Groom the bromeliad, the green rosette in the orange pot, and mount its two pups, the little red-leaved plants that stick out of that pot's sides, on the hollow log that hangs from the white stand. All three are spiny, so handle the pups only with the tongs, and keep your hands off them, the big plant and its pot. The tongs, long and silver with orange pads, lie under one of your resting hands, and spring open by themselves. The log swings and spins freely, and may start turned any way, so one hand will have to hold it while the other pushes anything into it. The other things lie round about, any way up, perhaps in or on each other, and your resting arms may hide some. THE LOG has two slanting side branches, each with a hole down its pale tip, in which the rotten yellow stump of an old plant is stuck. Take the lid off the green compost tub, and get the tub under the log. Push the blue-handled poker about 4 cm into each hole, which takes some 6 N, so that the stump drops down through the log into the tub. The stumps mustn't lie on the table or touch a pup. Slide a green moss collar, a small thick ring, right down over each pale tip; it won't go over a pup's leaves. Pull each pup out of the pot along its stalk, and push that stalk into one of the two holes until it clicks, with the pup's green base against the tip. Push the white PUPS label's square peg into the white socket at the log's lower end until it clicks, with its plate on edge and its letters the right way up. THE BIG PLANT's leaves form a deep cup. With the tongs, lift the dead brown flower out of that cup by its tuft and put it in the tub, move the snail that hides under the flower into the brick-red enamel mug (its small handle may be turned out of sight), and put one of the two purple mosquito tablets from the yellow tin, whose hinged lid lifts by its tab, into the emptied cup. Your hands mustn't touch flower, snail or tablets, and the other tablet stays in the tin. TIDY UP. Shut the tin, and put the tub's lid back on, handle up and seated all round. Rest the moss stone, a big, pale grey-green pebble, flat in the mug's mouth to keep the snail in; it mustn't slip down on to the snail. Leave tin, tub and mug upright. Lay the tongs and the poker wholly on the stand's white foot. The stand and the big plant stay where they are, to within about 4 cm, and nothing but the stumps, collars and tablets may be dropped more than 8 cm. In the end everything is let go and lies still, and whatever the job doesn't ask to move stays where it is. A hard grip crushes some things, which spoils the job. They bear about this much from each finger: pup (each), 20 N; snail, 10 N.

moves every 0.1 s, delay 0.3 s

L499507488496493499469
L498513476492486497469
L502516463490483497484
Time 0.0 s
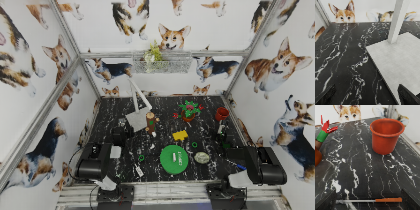C548 R610704375516546587598505480094 L446702379487541590599507511095

L504513457491481497500
L501511461492482498500
L504508462493482497500
L507506461494482497500
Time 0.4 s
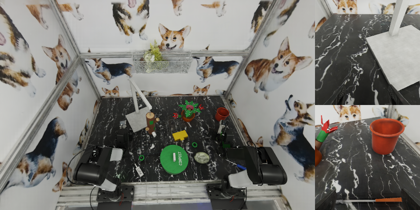C548 R610704375516546587598505480094 L449706373481548586598506518064

L508505463495485498500
L507504462495485498500
L507504461494484498500
L503502470496486499500
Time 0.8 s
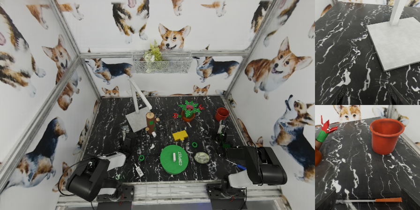C548 R610704375516546587598505480094 L456707363475553581596503528064

L505498471497486499500
L504498469497484499500
L511497465497485498500
L511497464497484498500
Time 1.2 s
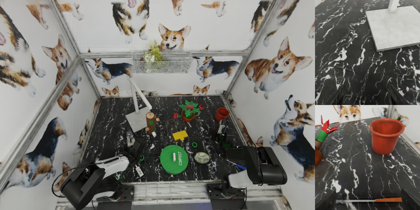C548 R610704375516546587598505480094 L462709353471559576594502534064

L508500462495483499500
L508500461494484500500
L501498471496486502500
L500497475497488502500
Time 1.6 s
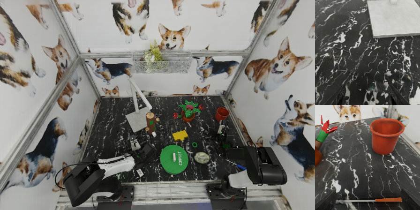C548 R610704375516546587598505480094 L471709344469564570591498542064

L500497477497490503500
L504497478497493503500
L505497480497494503500
L498497485497495504500
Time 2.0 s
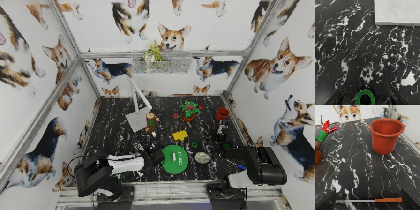C548 R610704375516546587598505480094 L477709336465568565586496550064

L496497487497495504500
L495497488497496505500
L497497489497497505500
L497497489498498505500
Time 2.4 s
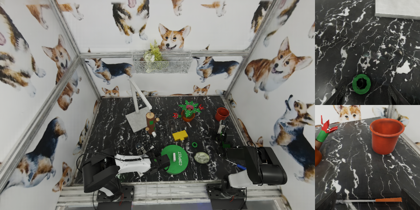C548 R610704375516546587598505480094 L482710331464570562584495554064

L496497490498498505500
L496497490498498505500
L496496491498498506500
L494495493498498506500
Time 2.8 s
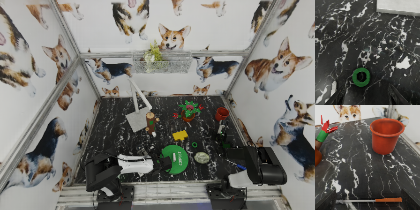C548 R610704375516546587598505480094 L484710328464571560583495556064

L492495495498499506500
L490495497498499507500
L490495497498499507500
L490495497499499507500
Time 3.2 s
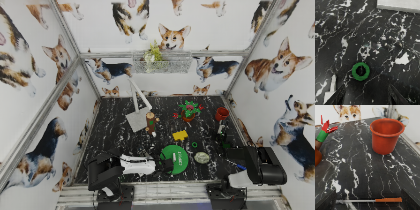C548 R610704375516546587598505480094 L485710327464572559582494557064

L490495497499500507500
L491496498499500506500
L493496499499500505500
L495497500500500503500
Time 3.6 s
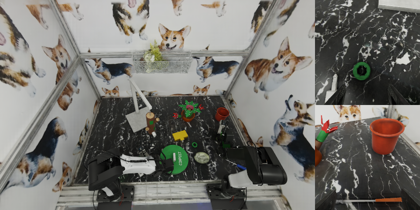C548 R610704375516546587598505480094 L485710326463572559582495557064

L497498500
hold
hold
hold
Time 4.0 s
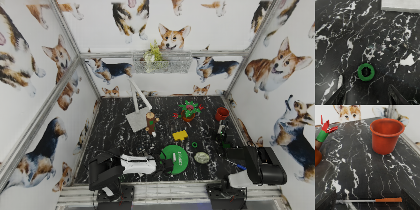C548 R610704375516546587598505480094 L483709326460571557582500558064

hold
L500508508502502499500
L500515513502502498500
L500517513502503498500
L498517511501502499500
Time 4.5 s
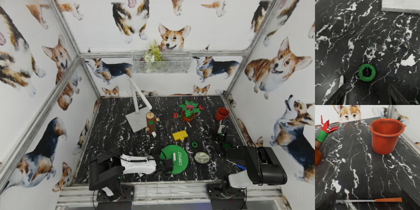C548 R610704375516546587598505480094 L483709326460571558582500558064

L498515509
L496514508500501500500
L496511507
L497510506
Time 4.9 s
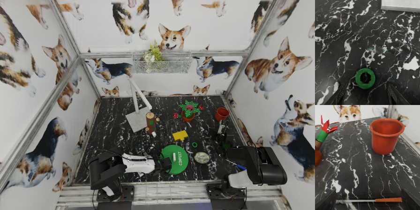C548 R610704375516546587598505480094 L482713329461571559582498557064

L497509506500501501500
L496510505
L496510505
L495509505
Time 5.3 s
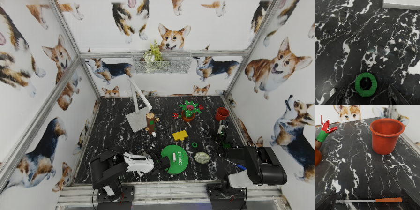C548 R610704375516546587598505480094 L480716330460571559582499557064

L497507504
L499505503
L500504502
L499503502
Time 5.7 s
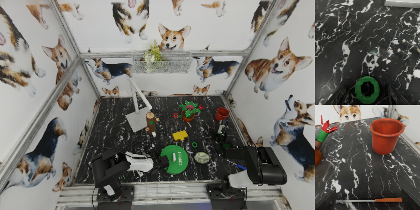C548 R610704375516546587598505480094 L479718331459571558582500557064

L499503501
L499503501
L499502501
L499502501
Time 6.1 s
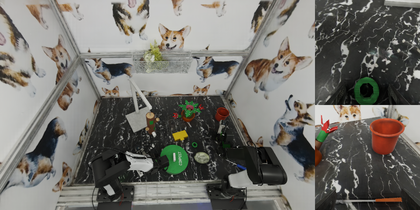C548 R610704375516546587598505480094 L479719331460571559582499557064

hold
hold
hold
hold
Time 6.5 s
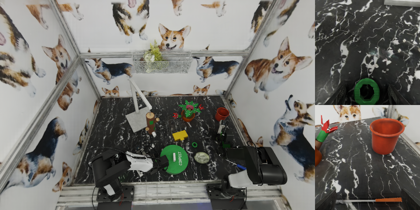C548 R610704375516546587598505480094 L479719332460570559582500557064

L500500500500500500494
L500500500500499501494
L500500500500499500488
L500499500500500500488
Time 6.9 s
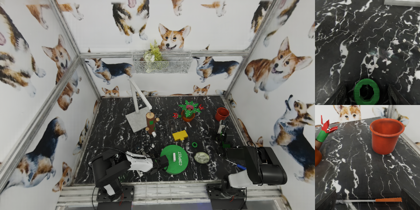C548 R610704375516546587598505480094 L479719332460570559583499556063

L501499499499500499488
L501500499499499499488
L501499499499499499488
L501499499499500499488
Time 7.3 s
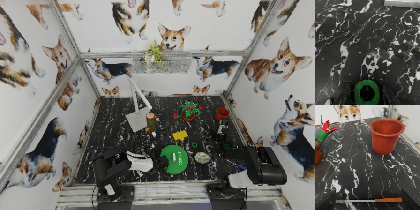C548 R610704375516546587598505480094 L478719332460570559583500556047

L502500499499500499488
L502500500500500499488
L502500500500500499494
L502500500500500499494
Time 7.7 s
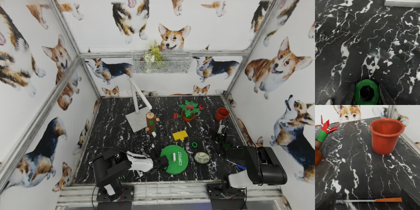C548 R610704375516546587598505480094 L478719332459570559583501556036

L502500500500500499494
L502500500500500499504
hold
hold
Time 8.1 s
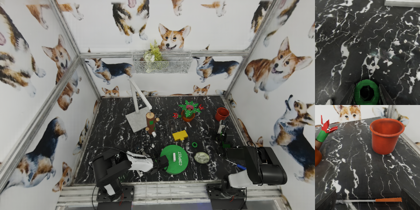C548 R610704375516546587598505480094 L478719332459570559583501556036

L497487499500499501500
L493475498500499503500
L495458503505498500500
L496448508510497497500
L497442512515497494500
L497438515518496494500
L498437518521496492500
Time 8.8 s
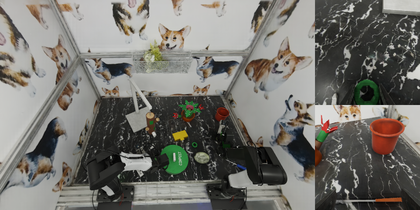C548 R610704375516546587598505480094 L479712332461570559582497557036

L500436520522495491500
L501440521523495490500
L503443522524494488500
L504450522524494488500
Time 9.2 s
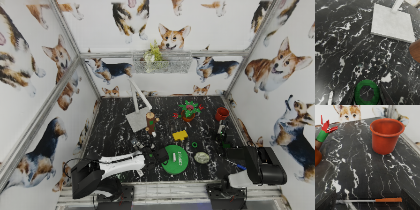C548 R610704375516546587598505480094 L481694336468565569578477558036

L506454523525494487500
L507460523525494486500
L507464523526494485500
L505469522524494486500
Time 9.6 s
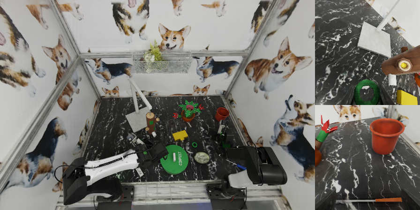C548 R610704375516546587598505480094 L483679341473555579571456555036

L502476519522494488500
L500483516519495491500
L500486513516495493500
L501490512513496495500
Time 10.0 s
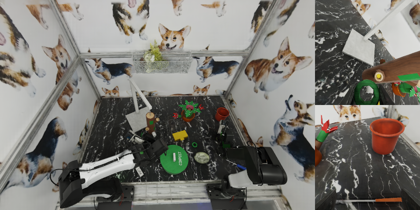C548 R610704375516546587598505480094 L485670347476542587560436548036

L502493511510497496500
L501497509507497498500
L501501508505498500500
L500503508504498501500
